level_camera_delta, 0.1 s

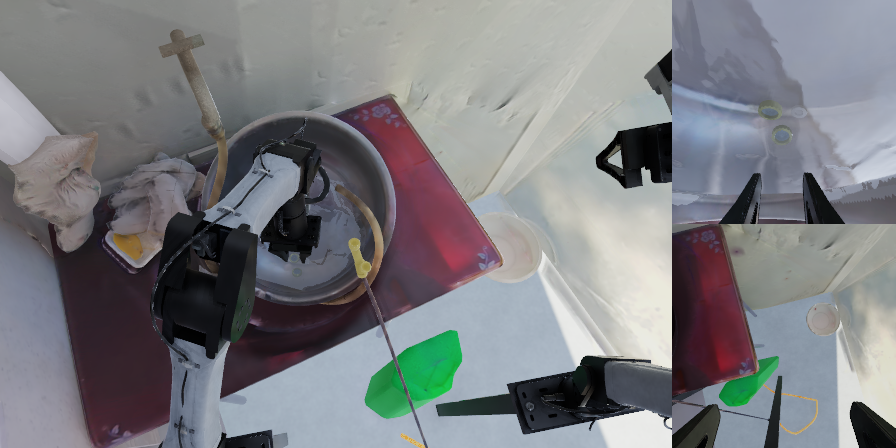R 399 465 317, -9 87 48, 98 0 19, 92. L -79 766 287, 1 96 -26, 99 -4 -10, 32. Camera 771, 0 91 42, 100 0 0

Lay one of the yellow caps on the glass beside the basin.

L500506499500500500499
